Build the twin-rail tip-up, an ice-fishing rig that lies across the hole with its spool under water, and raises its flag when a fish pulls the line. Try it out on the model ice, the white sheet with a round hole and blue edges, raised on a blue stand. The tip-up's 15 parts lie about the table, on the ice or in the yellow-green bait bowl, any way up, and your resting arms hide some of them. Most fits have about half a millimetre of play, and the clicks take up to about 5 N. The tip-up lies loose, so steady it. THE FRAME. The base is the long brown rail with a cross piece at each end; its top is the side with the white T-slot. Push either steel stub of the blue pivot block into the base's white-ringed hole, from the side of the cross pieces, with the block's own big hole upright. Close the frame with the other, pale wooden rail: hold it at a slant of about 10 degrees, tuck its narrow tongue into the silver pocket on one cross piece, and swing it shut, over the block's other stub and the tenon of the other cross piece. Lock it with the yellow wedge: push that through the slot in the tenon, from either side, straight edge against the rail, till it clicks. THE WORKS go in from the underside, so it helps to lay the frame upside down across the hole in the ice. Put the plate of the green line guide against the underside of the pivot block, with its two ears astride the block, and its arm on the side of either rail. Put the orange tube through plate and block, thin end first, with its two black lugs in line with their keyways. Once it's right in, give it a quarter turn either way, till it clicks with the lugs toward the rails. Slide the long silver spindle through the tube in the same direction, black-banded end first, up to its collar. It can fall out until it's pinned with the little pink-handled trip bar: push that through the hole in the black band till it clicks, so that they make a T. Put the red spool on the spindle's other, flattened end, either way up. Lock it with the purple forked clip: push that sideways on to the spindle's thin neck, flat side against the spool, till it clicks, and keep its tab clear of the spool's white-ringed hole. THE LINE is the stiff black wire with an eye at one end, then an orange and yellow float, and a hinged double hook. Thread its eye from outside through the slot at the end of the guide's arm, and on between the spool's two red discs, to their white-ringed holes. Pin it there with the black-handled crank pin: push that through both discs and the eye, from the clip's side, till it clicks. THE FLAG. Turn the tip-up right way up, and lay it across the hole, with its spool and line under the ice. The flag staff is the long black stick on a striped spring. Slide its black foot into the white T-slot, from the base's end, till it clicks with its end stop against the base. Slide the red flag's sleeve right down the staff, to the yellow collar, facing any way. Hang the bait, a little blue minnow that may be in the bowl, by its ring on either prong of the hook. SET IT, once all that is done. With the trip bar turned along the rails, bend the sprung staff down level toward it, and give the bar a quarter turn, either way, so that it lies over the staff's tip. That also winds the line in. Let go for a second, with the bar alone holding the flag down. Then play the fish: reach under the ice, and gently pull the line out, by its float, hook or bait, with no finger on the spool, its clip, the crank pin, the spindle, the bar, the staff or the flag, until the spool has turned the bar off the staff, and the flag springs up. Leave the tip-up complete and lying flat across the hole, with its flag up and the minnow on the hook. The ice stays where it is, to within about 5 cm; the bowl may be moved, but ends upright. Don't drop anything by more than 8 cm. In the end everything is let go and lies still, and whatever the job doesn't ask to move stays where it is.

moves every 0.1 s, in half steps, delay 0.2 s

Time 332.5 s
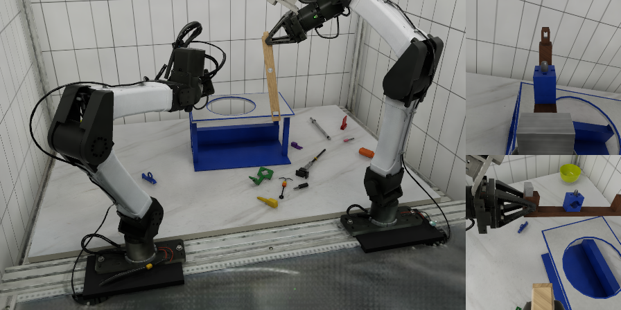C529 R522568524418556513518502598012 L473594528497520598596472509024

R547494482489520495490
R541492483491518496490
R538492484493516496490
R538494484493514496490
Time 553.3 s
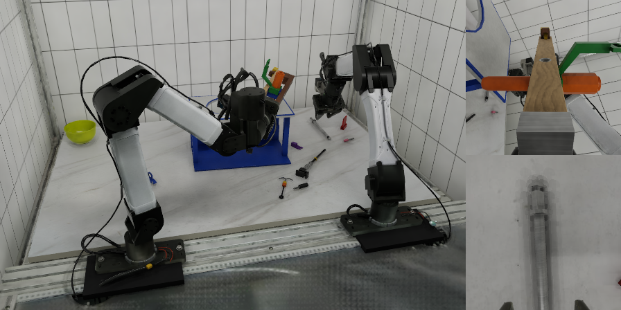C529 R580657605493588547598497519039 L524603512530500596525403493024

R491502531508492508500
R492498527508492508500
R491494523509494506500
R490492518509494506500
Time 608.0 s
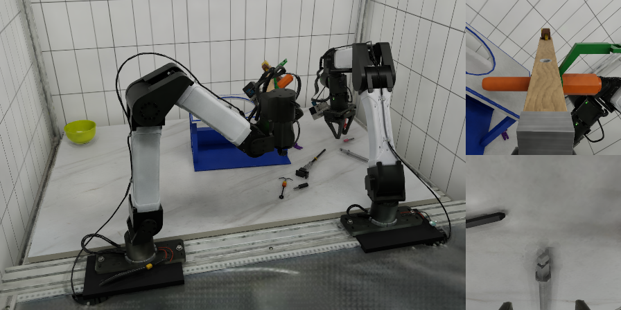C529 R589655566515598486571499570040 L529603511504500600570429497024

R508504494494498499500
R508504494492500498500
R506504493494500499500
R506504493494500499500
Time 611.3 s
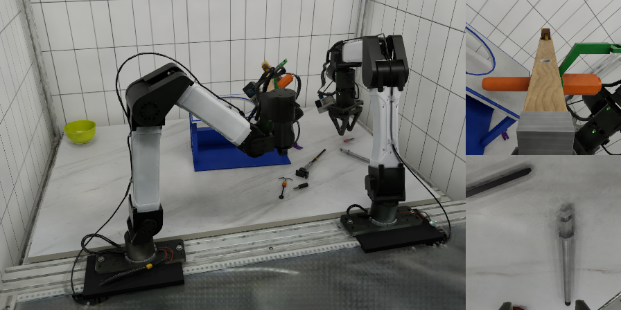C529 R589644553509599495581496559040 L529603511504500600570429497024

R463428455541540526500
R460428458539538525500
R460432458539536527500
R465440465534532524500
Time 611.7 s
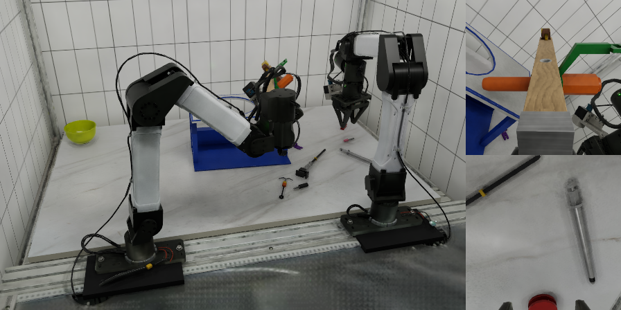C529 R586632544502599511590494542040 L529603511504500600570429497024

R468448468530530523500
R470456477526526520500
R472464479524522520500
R478476489519516515500
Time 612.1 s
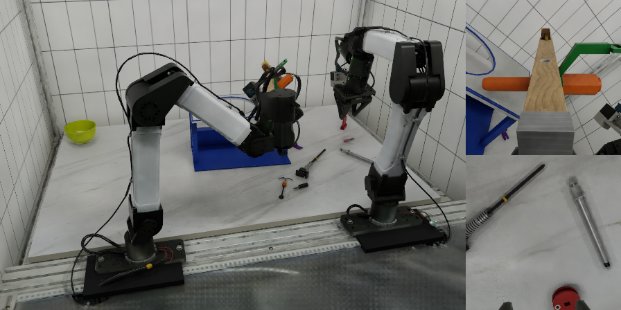C529 R583624537497597524596496529040 L529603511504500600570429497024

R482484500514510511500
R486492507510506508500
R486494509510504508500
R486494509510502508500
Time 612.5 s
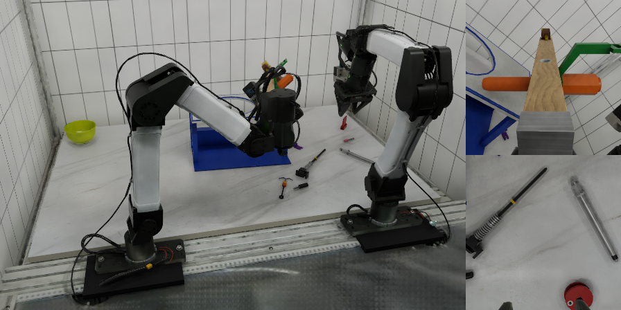C529 R582621535496596528597498524040 L529603511504500600570429497024

R486494509511502507500
R486494509511502507500
R486494509511502507500
R488494510511502507500
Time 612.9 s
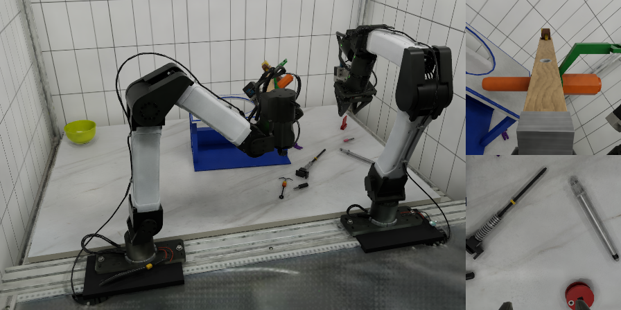C529 R582621535495596528597498523040 L529603511504500600570429497024

R488494510511500507500
R488494510511500507500
R488494510511500507500
R488494510511500507500
R488494510511500507500
R488494508509500506500
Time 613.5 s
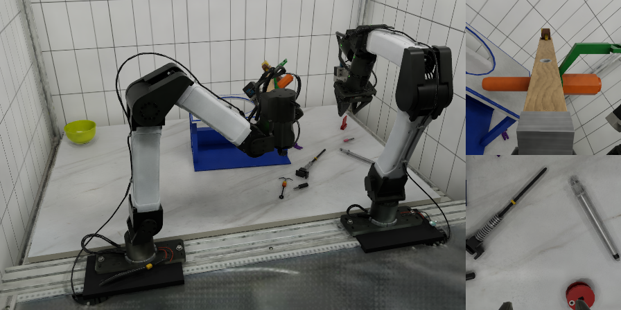C529 R582622535495596529597498522040 L529603511504500600570429497024

R490492506507500506500
R493494505505500503500
R495496503
R496498501
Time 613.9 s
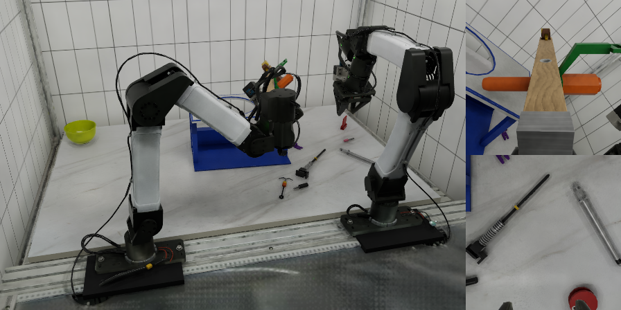C529 R581621536494595531597499522040 L529603511504500600570429497024

R498498502
hold
hold
hold
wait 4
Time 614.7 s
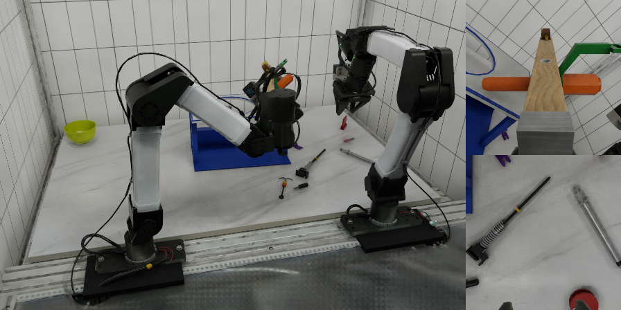C529 R581621536493594533597499522040 L529603511504500600570429497024

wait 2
R502512509495496497500
R506522518489492495500
R509538531484484490500
R515546544478478487500
R520548556477472485500
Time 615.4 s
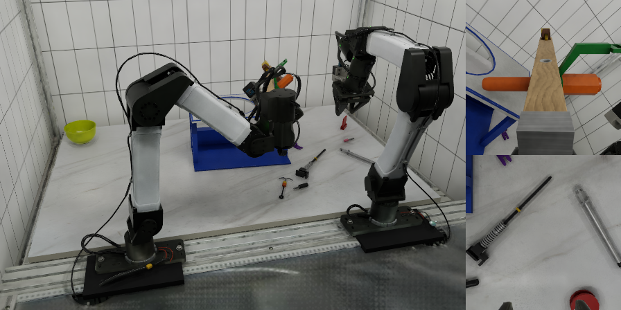C529 R580624537494596528597499525040 L529603511504500600570429497024

R522548564477468485500
R525554563475464482500
R527560561471462481500
R530562558470460479500
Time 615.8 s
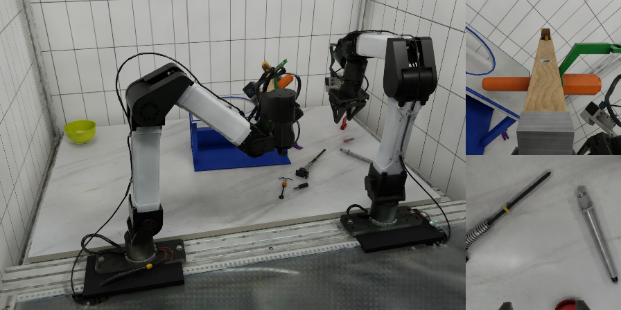C529 R582633546497599514593497537040 L529603511504500600570429497024

R535562555468460478500
R532542530475470482500
R532538522475474484500
R533534516475476484500
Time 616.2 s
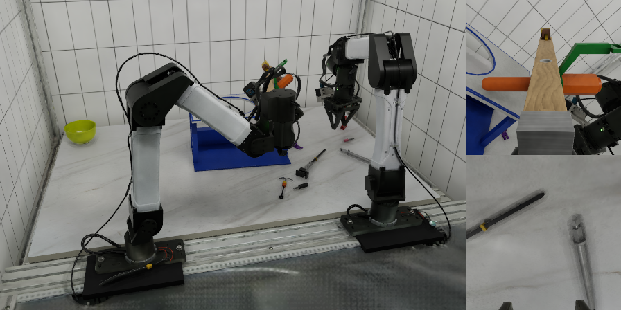C529 R583643556502600504586497551040 L529603511504500600570429497024

R531534519475478484500
R532540513474478486500
R530534505474480486500
R530526505478484487500
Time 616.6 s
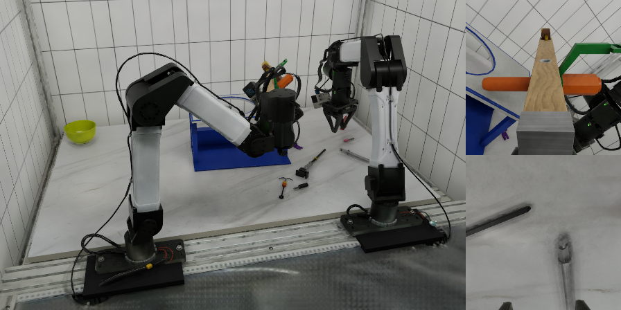C529 R585649562507600496579497561040 L529603511504500600570429497024

R528522502480486489500
R526520495480488489500
R526520494480490489500
R526520495480490489500
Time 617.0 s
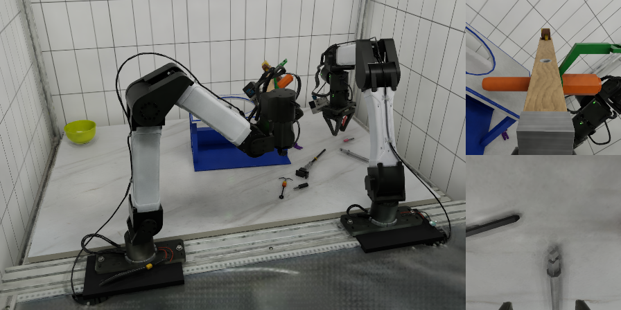C529 R587652565511599492575497566040 L529603511504500600570429497024

R526520495480490489500
R524518493481490492500
R522514486481492492500
R520510484483494494500
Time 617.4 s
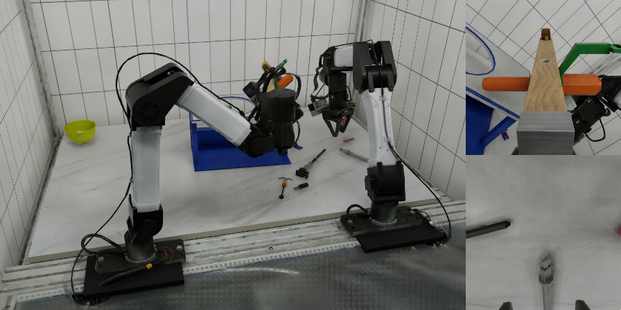C529 R587654567513599490573497569040 L529603511504500600570429497024

R520508484485496495500
R520508484485498495500
R520508484485498495500
R520508484487498495500
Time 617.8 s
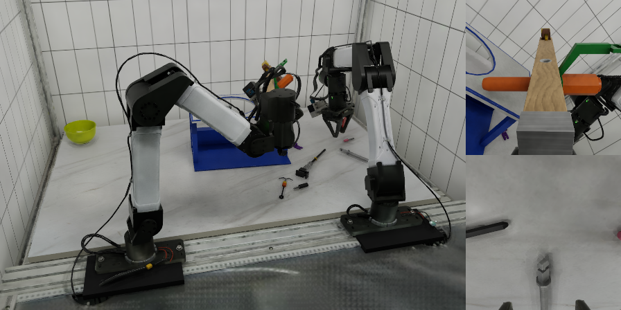C529 R587654567514598489572498570040 L529603511504500600570429497024

R520510484487498495500
R520510484487498495500
R520510484487498495500
R520510484487498495500
R520510484487498495500
R516508485487498495500
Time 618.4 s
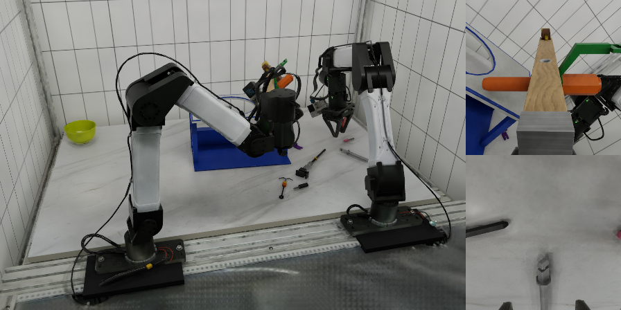C529 R588654567514598488572498570040 L529603511504500600570429497024

R511506488491498496500
R503500495495498497500
R501496496
R500496498
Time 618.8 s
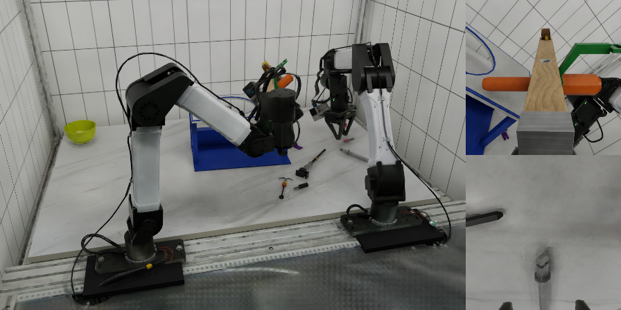C529 R590656565516597484571500570040 L529603511504500600570429497024

hold
hold
hold
hold
